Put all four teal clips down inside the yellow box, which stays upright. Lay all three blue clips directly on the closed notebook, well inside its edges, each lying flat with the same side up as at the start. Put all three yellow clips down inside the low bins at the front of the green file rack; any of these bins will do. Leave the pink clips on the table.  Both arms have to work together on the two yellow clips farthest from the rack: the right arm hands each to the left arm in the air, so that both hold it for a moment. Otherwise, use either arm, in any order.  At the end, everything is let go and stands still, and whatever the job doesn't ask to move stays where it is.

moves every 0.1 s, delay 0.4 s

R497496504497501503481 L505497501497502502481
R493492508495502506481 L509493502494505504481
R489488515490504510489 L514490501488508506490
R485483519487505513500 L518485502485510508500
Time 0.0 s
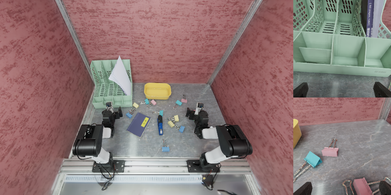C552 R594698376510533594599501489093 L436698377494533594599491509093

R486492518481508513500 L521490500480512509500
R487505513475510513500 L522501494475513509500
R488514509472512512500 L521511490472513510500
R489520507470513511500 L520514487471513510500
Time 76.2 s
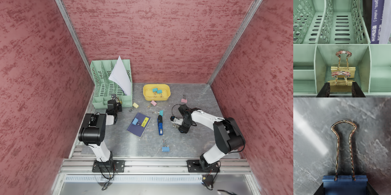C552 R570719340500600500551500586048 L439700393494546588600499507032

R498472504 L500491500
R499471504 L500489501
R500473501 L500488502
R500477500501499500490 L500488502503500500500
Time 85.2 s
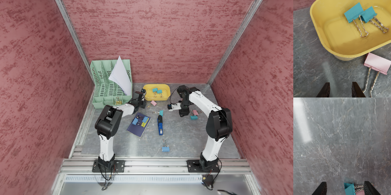C552 R569698364500600500502500600052 L496706400531565570591499460032

R534497501502490501500 L505506504
R528502500501491501500 L506503505
R525505500501492501500 L506501505501502500500
R517502500501493502500 L504501502
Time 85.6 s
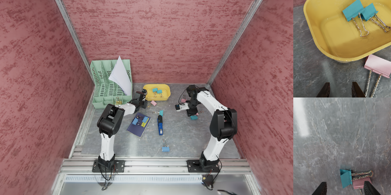C552 R581698365500600499497501600052 L497708402531565569591499459032

R510506500501494502500 L503503500
R504509499500495502500 L502503499
R502512498500496502500 L502503499
R502511499500497502500 L502503499
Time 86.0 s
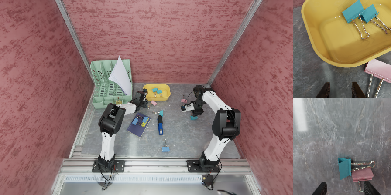C552 R592700366500600500492500600052 L498708404532565569591499459032

R502510499 L502503499
R501510500 L502502499
R501509499 L502502499
R501509498
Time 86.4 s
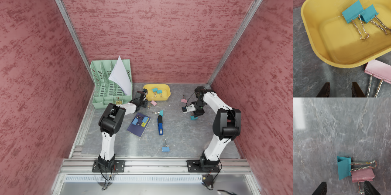C552 R593703366500600500489500599052 L498708404532565569591499459032

R501508498
R501506498
R501504498
R501502497
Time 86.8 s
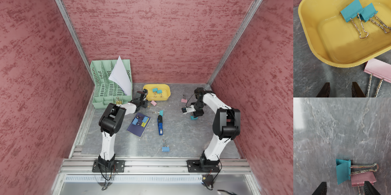C552 R593706366500600501488499599052 L498709404532565569591500458032

R501502497
R501502496
R500501496
R499501497
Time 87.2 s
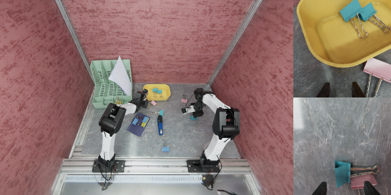C552 R593707367500600502488498599052 L498709403532565569591500458032

R499500498
hold
hold
hold
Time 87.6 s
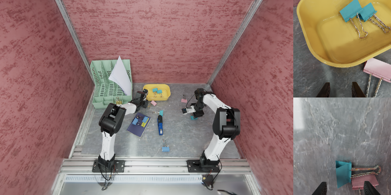C552 R593708366499600501488499599052 L498709403532565569591500458032

hold
R501506498 L500503505
R501511498 L500506510499500500500
R501520499 L500508515498499500500
R501524504502500499500 L498509517
R500523507503500499500 L498507516497499501500
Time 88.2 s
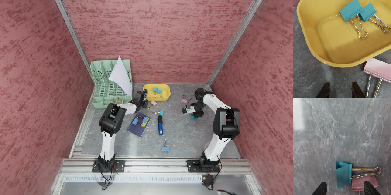C552 R593708366498600501487499599052 L499709404532565569591500458032

R500519509504500499500 L498506515497499501500
R500512511505500499500 L496505513497499501500
R500509510505500499500 L495504511497499501500
R500505509504500499500 L490498499498499501500
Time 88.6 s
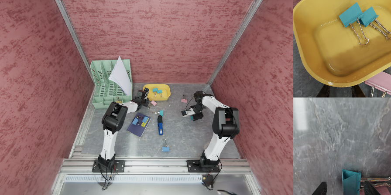C552 R593715363498600497487503599052 L502711409533564569590499457032

R500503508503501499500 L487491489500499500500
R499501507 L482481478499499501513
R500500506 L479467471498499501513
R500499506 L483459480500499500507
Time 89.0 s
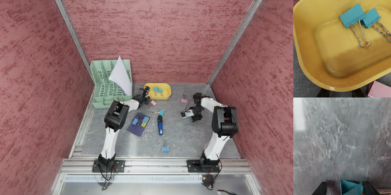C552 R593718364498600499487501599052 L503711413533565569590499457032

R500499506 L481451484501501501500
R500499505 L477457483498503502500
R500499504 L476472482496503504500
R500500503 L470484475494506505500
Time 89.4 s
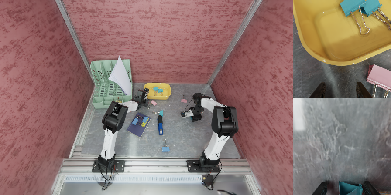C552 R593719364498600499487501599052 L500710407532568566590499457044

R501500502 L467493469493508505500
R501500501501500500463 L462500463491510506500
R500500501500500500463 L460502461491511505500
R500500500500499500481 L462501461492511504500
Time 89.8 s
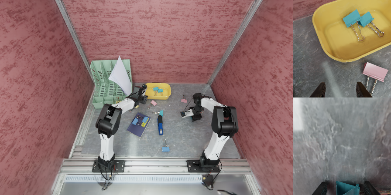C552 R594719365499600501488499599052 L495697405533567566589500455044

R499500500500499500487 L464501460493512503500
R500500500500500500487 L467501460493511502500
R500500500500500500487 L469500461494511501500
R500491495 L473501464495510500500
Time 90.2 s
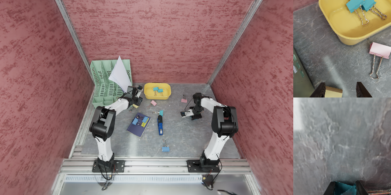C552 R594719366499600501488499599029 L483698397535573558585501448044

R499483489 L477501466495509499500
R499472491 L483503471496508499500
R499464494 L488503474497506498500
R500462498 L492502477497505498500
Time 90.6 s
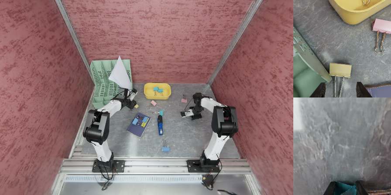C552 R594719366499600501488499599029 L474699390538577552581500441044

R500464500 L495505483498504498500
R500469497 L497506489499504498500
R499475494 L497505490500503498500
R499480496 L497506492
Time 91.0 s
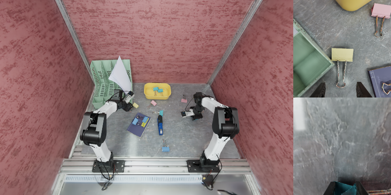C552 R594714365499600500488500599029 L468702385541578547577498436044

R500483498 L497508493
R500484500 L498509494
R500484501503500500490 L498511495
R499484502503499500490 L499514494
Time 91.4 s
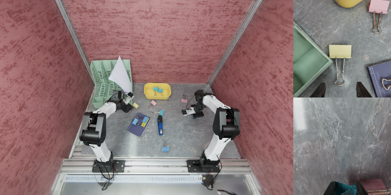C552 R594710364499600499488501599029 L468702384543577547575498434044

R500486502503500500490 L499515493497500499500
R500491501 L500514494
R500498499 L501514493498501499500
L500513493
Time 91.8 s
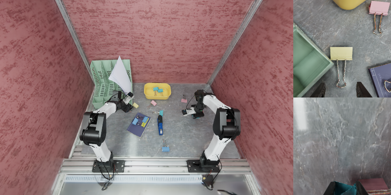C552 R593708363499600498488501599029 L468703385543576548575499434044

R500502499 L499511491497500499500
L499509491497500499500
L499508490497500499500
L498508490496500499500
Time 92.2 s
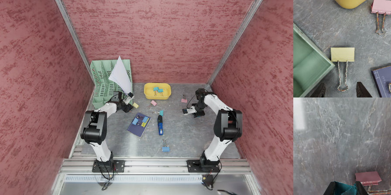C552 R593705364499600501488499599029 L468705386543576548575499434044

L498509489496500499500
L499507490496500499500
L500504492
L500501496
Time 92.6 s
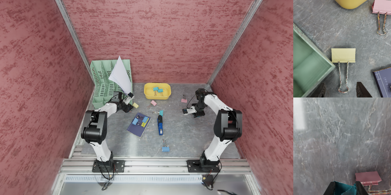C552 R593705364499600501488499599029 L468706387543576549575500434044

L500499498
hold
hold
L499498500
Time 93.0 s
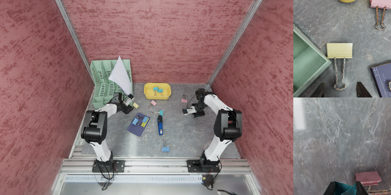C552 R593705364499600501488499599029 L468708384544577547575498433044

L499498500
L499498501
L499498501
L499498501
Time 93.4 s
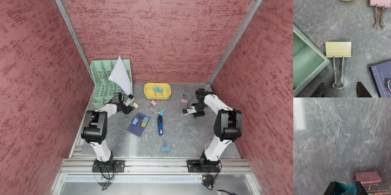C552 R593705364499600501488499599029 L468708384544577546575497433044

L499498501
L499498501
L500498501
L500498501
L500498501
R493501508502503501490 L502503503501500500492
R486502516504506502490 L503509505501500500492
R477498526507511503490 L504517508502500500495
R470494533509515504490 L505527510
R467489540510519506490 L505531508
R466486542511521507490 L504530507
R466486541511523509490 L504522506
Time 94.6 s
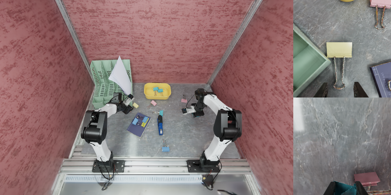C552 R592706365499600503491497600029 L468708384544577547575498434037

R466487539510523510490 L504517506
R465487538509524511490 L504515504
R465487540509524512490 L503514502
R464487540509524513490 L503513500
